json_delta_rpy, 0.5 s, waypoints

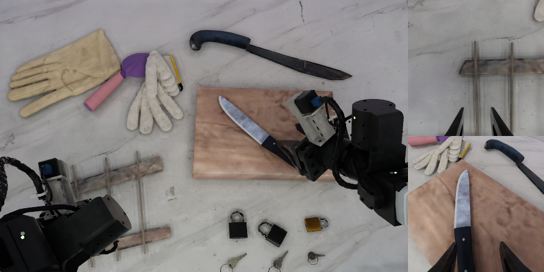R 315 -177 78, 60 51 -61, 65 -76 1, 51. L 181 209 58, 57 16 -80, 27 -96 0, 29. Camera -1 1 723, 44 -2 -90, -1 -100 2

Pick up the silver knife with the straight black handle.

{"right": {"position": {"x": -12.3, "y": 18.8, "z": 7.9}, "rotation": {"roll": -0.4, "pitch": 1.9, "yaw": 6.8}, "grip": 0.50}, "left": {"position": {"x": -16.5, "y": -3.4, "z": 0.3}, "rotation": {"roll": 0.4, "pitch": 2.2, "yaw": 1.7}, "grip": 0.27}}
